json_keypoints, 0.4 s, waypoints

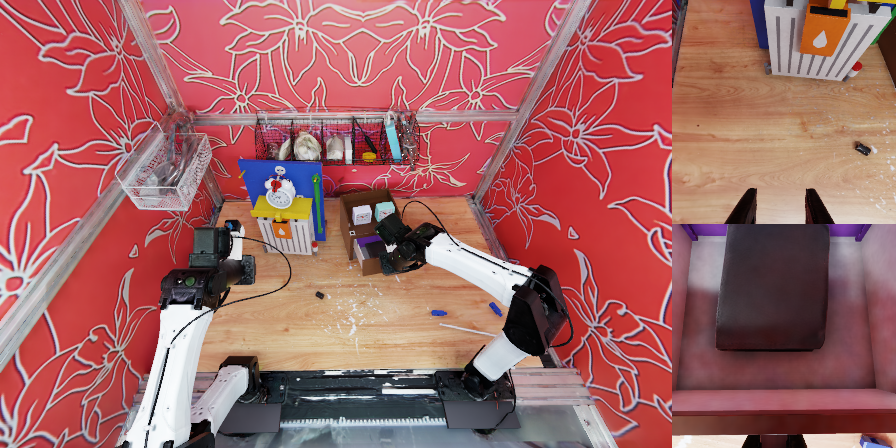R 297 -103 146, 33 6 -94, 18 -98 0, 12. L 230 301 270, 65 -1 -76, 0 -100 1, 29. Camera -153 63 862, 66 0 -75, -1 -100 -1
{"right": {"points": [256.8, -110.6, 259.1, 293.7, -87.5, 146.1, 299.6, -118.9, 146.1]}, "left": {"points": [152.1, 301.8, 361.1, 229.6, 276.7, 269.7, 229.7, 325.6, 269.4]}}

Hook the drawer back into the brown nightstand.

{"right": {"points": [250.3, -112.2, 255.3, 298.6, -92.1, 146.8, 302.2, -111.8, 146.7]}, "left": {"points": [152.0, 301.8, 361.0, 229.5, 276.4, 269.5, 229.5, 325.9, 269.2]}}
